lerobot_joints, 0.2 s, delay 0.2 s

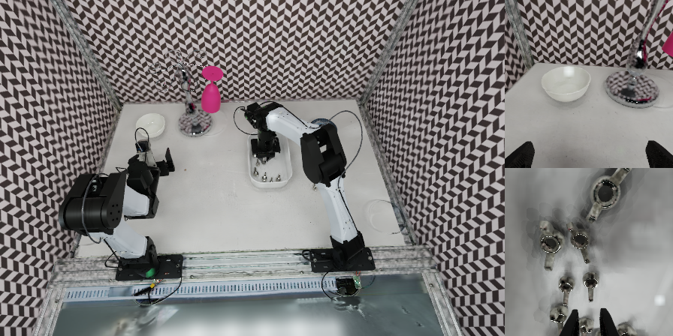R joints 30 132 109 -67 0 27, 382 -80 48, -1 0 -100, 7 -100 0, 19. L joints 0 91 13 68 -3 -2, 372 317 122, 98 6 -19, 7 -100 3, 91. Camera -184 -2 891, 53 -3 -85, -4 -100 1
{"right_j1.pos": 30.4, "right_j2.pos": 131.6, "right_j3.pos": 109.4, "right_j4.pos": -67.4, "right_j5.pos": 0.1, "right_j6.pos": 26.7, "right_grip.pos": 21, "left_j1.pos": 0.0, "left_j2.pos": 90.9, "left_j3.pos": 13.2, "left_j4.pos": 67.8, "left_j5.pos": -3.4, "left_j6.pos": -1.9, "left_grip.pos": 100}

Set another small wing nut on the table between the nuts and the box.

{"right_j1.pos": 30.4, "right_j2.pos": 131.9, "right_j3.pos": 107.2, "right_j4.pos": -65.2, "right_j5.pos": 0.3, "right_j6.pos": 26.8, "right_grip.pos": 22, "left_j1.pos": 0.0, "left_j2.pos": 90.9, "left_j3.pos": 13.2, "left_j4.pos": 67.8, "left_j5.pos": -3.4, "left_j6.pos": -1.9, "left_grip.pos": 100}
